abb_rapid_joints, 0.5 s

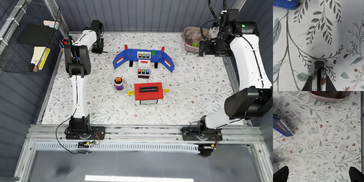R joints 0 85 94 -75 2 1, 329 -315 251, 41 -3 -91, -3 -100 1, 90. L joints -3 141 122 -51 -8 -89, 559 300 22, 34 14 -93, 94 -7 33, 18. Camera -196 23 840, 47 2 -88, 1 -100 -1
T_ROB_R: MoveAbsJ [-0.5,84.8,93.9,-75.1,1.8,0.7], vmax, fine, tool0;
T_ROB_R: g_MoveTo 89.7;
T_ROB_L: MoveAbsJ [-3.2,141.2,121.6,-51.0,-8.2,-88.9], vmax, fine, tool0;
T_ROB_L: g_MoveTo 18.2;

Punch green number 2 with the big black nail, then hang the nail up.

T_ROB_R: MoveAbsJ [-0.4,84.1,93.5,-75.0,1.1,0.8], vmax, fine, tool0;
T_ROB_R: g_MoveTo 90.6;
T_ROB_L: MoveAbsJ [-3.0,142.4,121.6,-50.2,-8.3,-88.9], vmax, fine, tool0;
T_ROB_L: g_MoveTo 17.9;
